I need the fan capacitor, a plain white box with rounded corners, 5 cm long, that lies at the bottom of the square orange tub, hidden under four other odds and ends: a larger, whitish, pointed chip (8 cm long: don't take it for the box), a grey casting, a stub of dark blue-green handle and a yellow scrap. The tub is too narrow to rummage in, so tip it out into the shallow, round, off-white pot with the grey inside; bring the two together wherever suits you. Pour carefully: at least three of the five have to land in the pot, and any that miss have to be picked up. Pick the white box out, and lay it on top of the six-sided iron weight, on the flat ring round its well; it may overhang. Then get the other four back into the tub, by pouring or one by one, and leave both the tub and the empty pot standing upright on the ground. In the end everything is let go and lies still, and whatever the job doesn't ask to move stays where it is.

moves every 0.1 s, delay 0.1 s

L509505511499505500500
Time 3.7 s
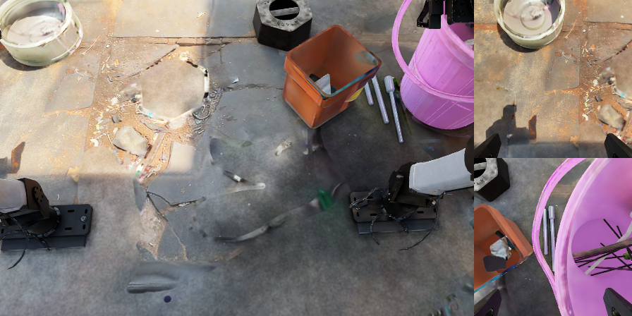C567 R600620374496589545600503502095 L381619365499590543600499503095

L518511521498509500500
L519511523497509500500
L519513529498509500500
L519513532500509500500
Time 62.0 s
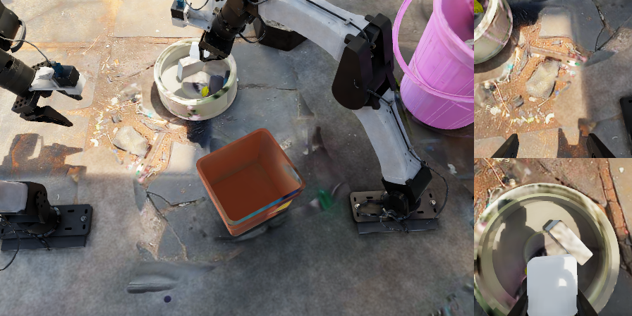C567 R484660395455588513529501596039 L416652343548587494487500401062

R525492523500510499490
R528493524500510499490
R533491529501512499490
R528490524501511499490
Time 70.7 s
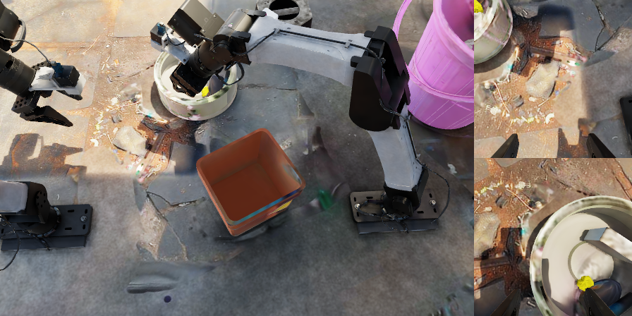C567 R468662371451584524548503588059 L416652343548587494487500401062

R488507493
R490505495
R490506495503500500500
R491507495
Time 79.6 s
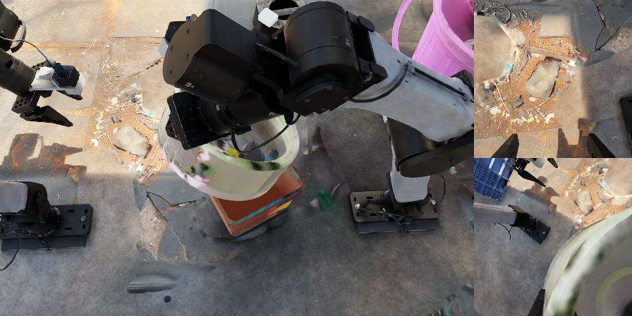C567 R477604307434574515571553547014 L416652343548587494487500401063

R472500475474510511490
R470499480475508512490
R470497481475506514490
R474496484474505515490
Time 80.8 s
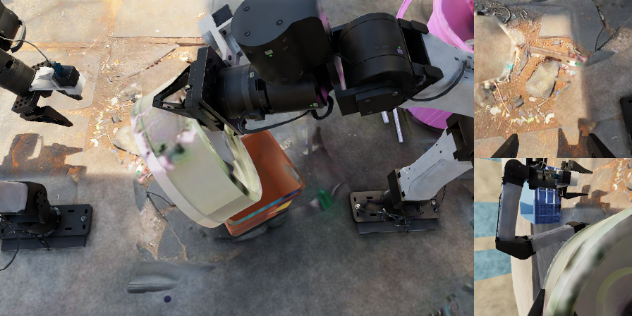C567 R478589311409539515539592499014 L416652343548587494487500401063

R496486500477498525490
R498486499478498525490
R498485499479497526490
R499486498479497526490
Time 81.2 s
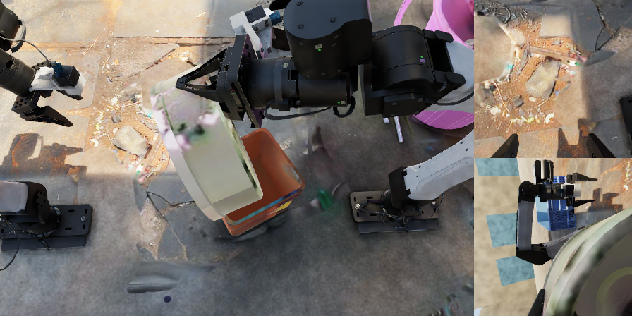C567 R485589316406528518527596489014 L416652343548587494487500401063

R500485498480497527490
R500486498481496526490
R500486498482496526490
R500486499483496526490
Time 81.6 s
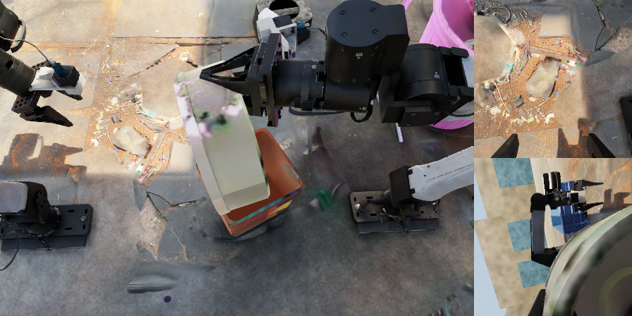C567 R492590320404516523512597480014 L416652343548587494487500401063

R500485499484496526490
R500485498484496526490
R500485498485496526490
R501485497486496526490
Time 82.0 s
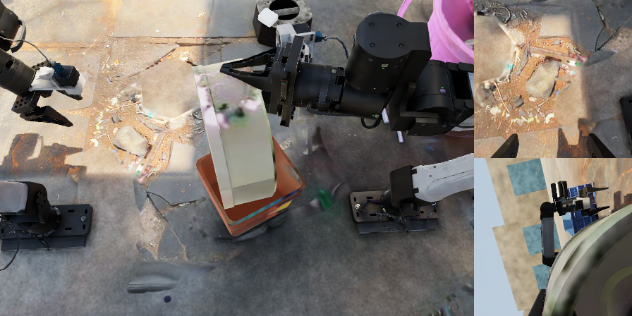C567 R498592323404507528500597476013 L416652343548587494487500401063

R501485497486495525490
R502484497487495525490
R502483497487495526490
R503483496488495527490
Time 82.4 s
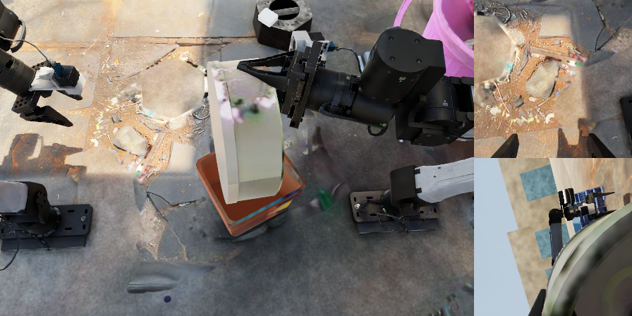C567 R503593325405500532491596473013 L416652343548587494487500401063

R503483496488495527490
R504483496488495528490
R505482496488495528490
R507481495489495529490
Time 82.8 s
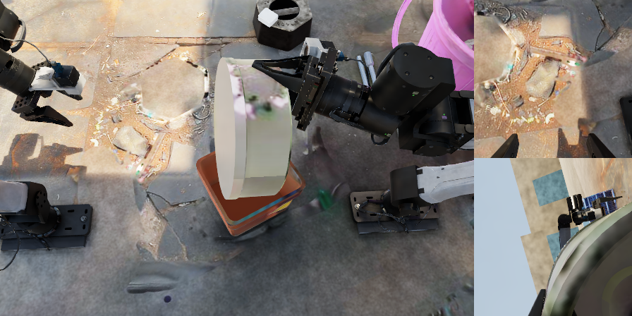C567 R508596327408491539478594472013 L416652343548587494487500401063

R508481494490495529490
R509481493490494530490
R510481493490494530490
R511481491491493530490
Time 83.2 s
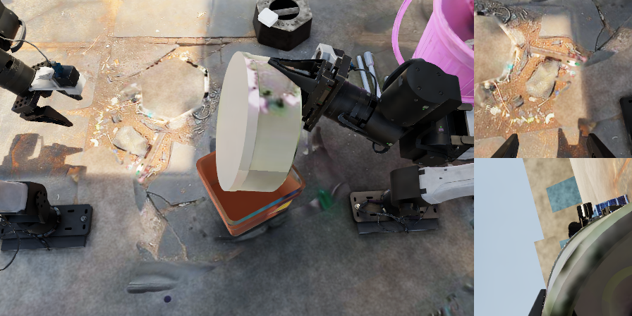C567 R514597330413482547467590473013 L416652343548587494487500401063

R511481490491493530490
R512481488492493531490
R512481487493492532490
R514482487493492532490
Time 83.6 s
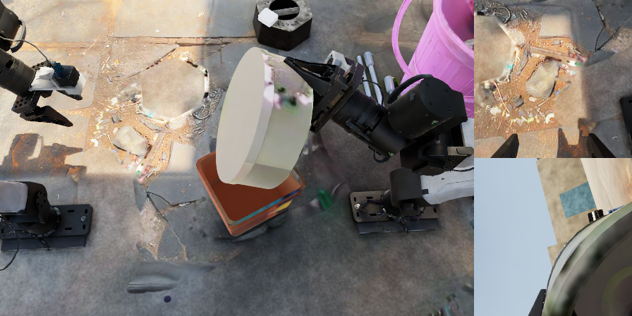C567 R519599331419474553456586475013 L416652343548587494487500401063

R515483487494492531490
R516483486495493531490
R517483485496493531490
R514488484497492528490
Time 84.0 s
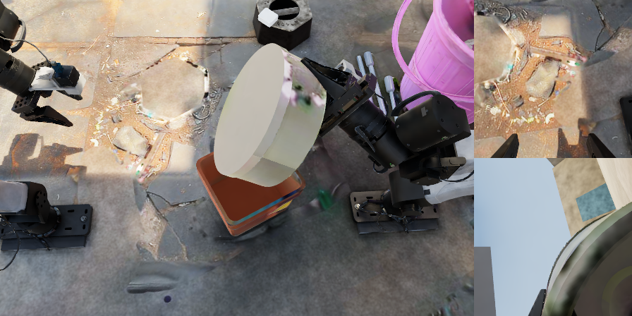C567 R525598331428463559441578477013 L416652343548587494487500401063

R510496484499491524490
R501499484500489518490
R492503482500487513490
R485505480501484509490
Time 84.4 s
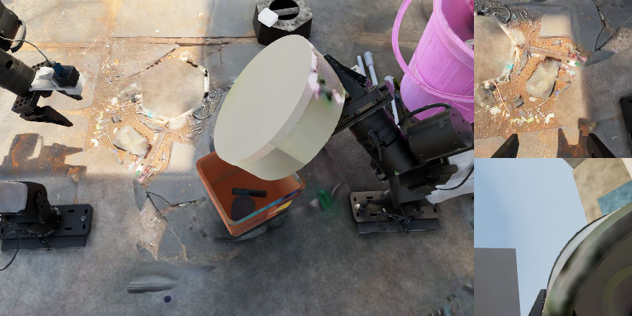C567 R532597332438455564430569480013 L416652343548587494487500401063

R480509478501482507490
R475515477502482504490
R472520476502482501490
R470522475503481500490
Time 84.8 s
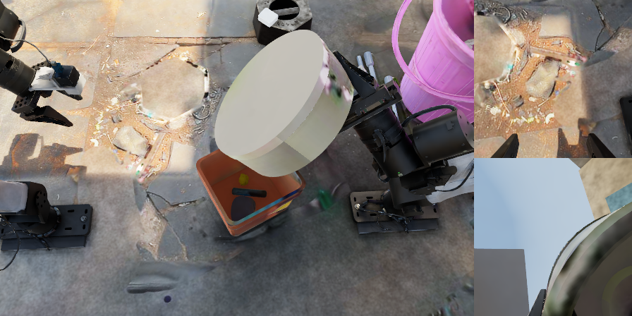C567 R533596331440453564427565480013 L416652343548587494487500401063

R471520476503481499490
R473517478503482500490
R474513478503482501490
R474513478503482501490
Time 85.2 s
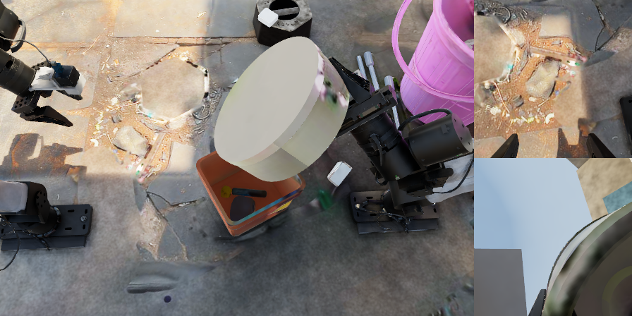C567 R532598331439454564428566480013 L416652343548587494487500401063

R474513478502482501490
R474513478502482501490
R475511479502482502490
R479505480503483503490
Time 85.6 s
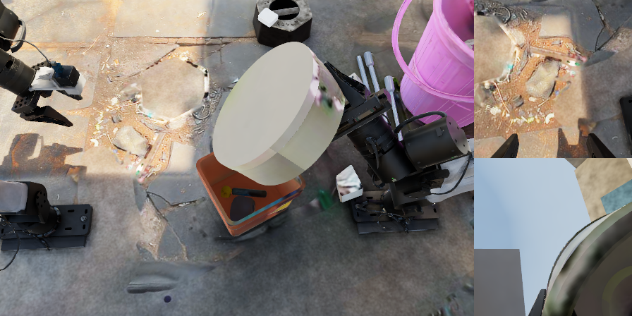C567 R529603330435456562431569477013 L416652343548587494487500401063

R486497482503485505490
R493490484503487506490
R497488488502490506490
R498491491502493504490
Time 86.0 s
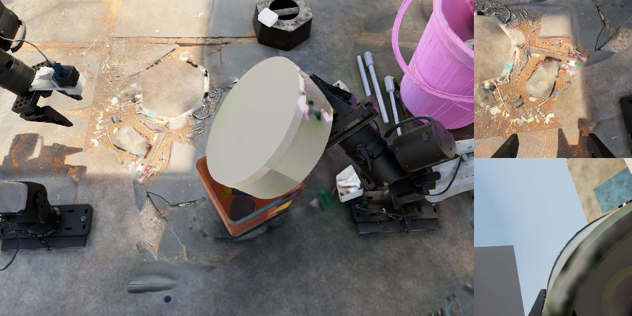C567 R526603327431454556432567471013 L416652343548587494487500401063

R499494494502496502490
R500496497
R501497500
R501498501
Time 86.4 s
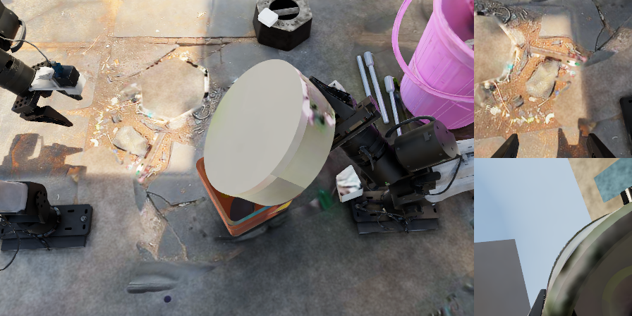C567 R526602325429452552432566469013 L416652343548587494487500401063

R501499502
R501500502
hold
hold
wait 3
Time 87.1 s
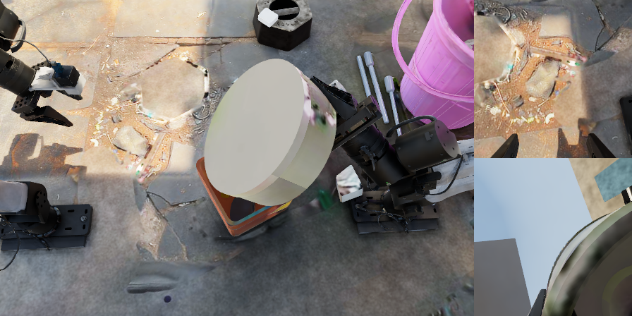C567 R526601325430451552432566469013 L416652343548587494487500401063

hold
hold
hold
hold
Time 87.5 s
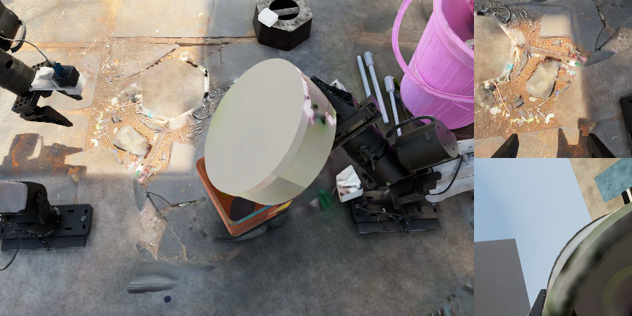C567 R526601325430452553432566470013 L416652343548587494487500401063

hold
hold
hold
R492505501500502492490
R484512501501504484490
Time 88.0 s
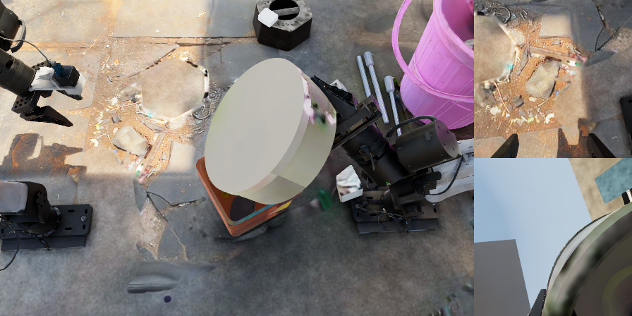C567 R526602325430452553432567470013 L416652343548587494487500401063

R476515501501505477490
R471517500501505472490
R467519502501504469490
R463521503501502467490
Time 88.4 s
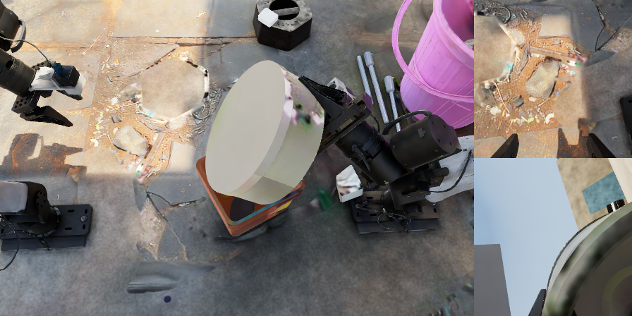C567 R519602325423468556447580473013 L416652343548587494487500401063

R461522508500500466490
R461523511499498466490
R461522518498496467490
R462520521497495467490
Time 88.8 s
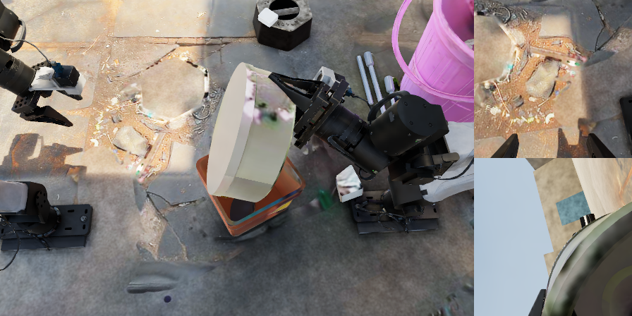C567 R510602329418488556469591474013 L416652343548587494487500401063

R463519525496494468490
R465518527496493468490
R476518519497494476490
R480519522498495476490
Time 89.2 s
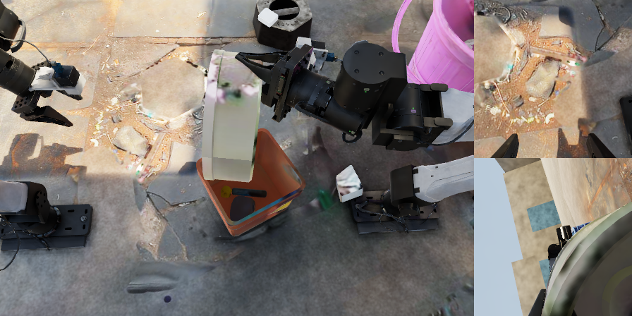C567 R499602338416511553494595470013 L416652343548587494487500401063

R482519526499496475490
R483516524500496478490
R486516531501498477490
R488520533502499474490
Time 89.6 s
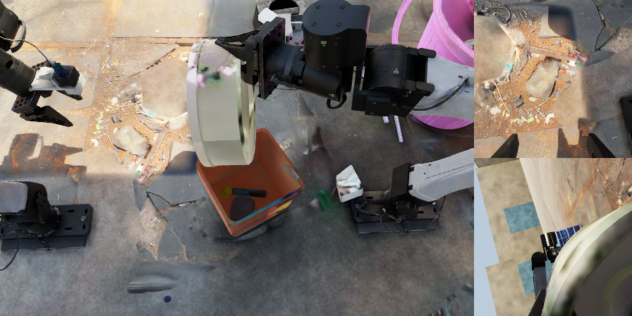C567 R493602347418528550513594469013 L416652343548587494487500401063

R490520527502499477490
R491526529502499475490
R493532530502499471490
R492537534502499467490
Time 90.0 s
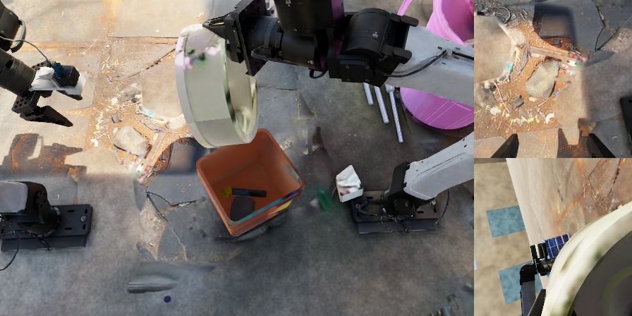C567 R488603354422539550527592471013 L416652343548587494487500401063

R493542536502500465490
R498550533502499463490
R503556530501499461490
R507561527501499460490
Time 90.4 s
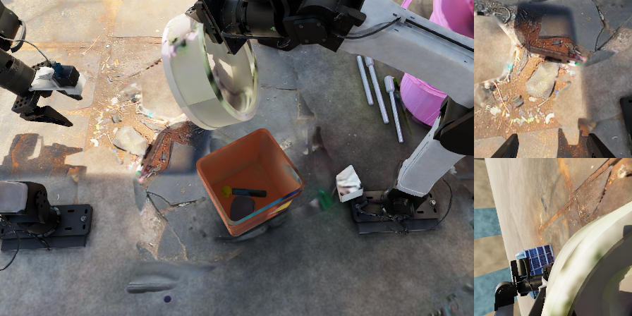C567 R480608365432553550547584474013 L416652343548587494487500401063

R512564527502499459490
R516567526502499458490
R521568526502500457490
R525570526503500456490
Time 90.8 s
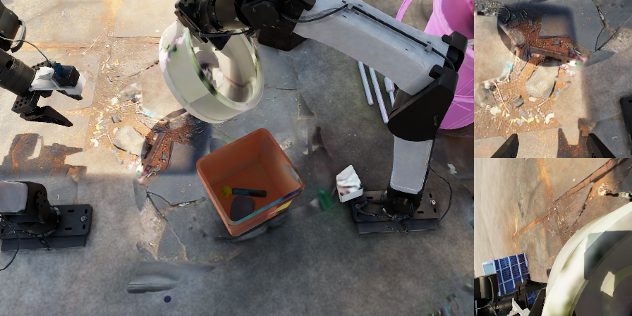C567 R476619373445567550566572477013 L416652343548587494487500401063

R529571525503500455490
R533560517502500461490
R537559517502500461490
R540560517502499460490
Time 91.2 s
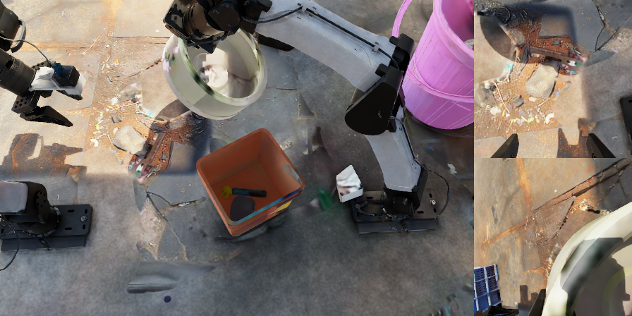C567 R474632379460575552580557479013 L416652343548587494487500401063

R539552515503499463490
R540558518503500461490
R544563518503500458490
R543557516502500460490
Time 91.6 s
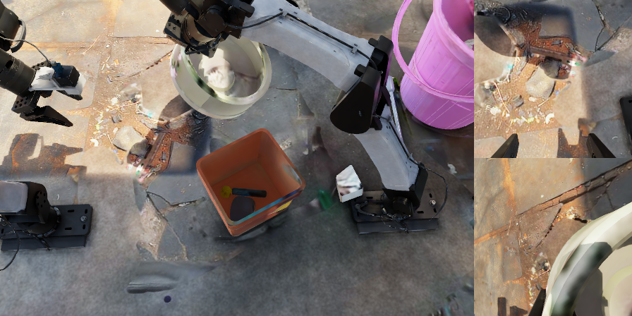C567 R474640383468578554586548481013 L416652343548587494487500401063

R548560516502499458490
R551558515502499457490
R553554514503499457490
R552546510502499461490
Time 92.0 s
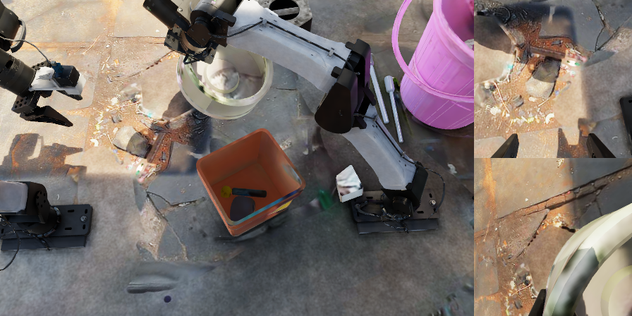C567 R475652388480580557592535483013 L416652343548587494487500401063

R551544507500499463490
R551542505499500464490
R550543504499500464490
R550546503498500464490
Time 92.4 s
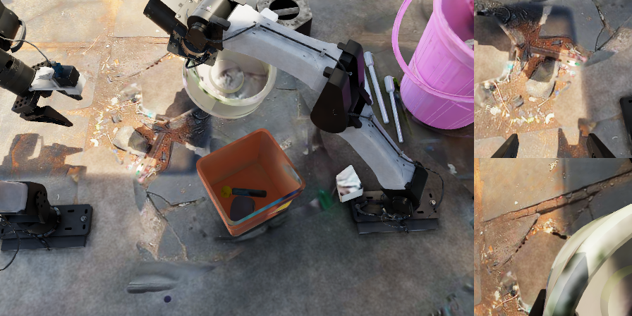C567 R476655389484580557593531482013 L416652343548587494487500401063

R550543502498499465490
R550539501498499466490
R551537501498499466490
R552536501498499465490
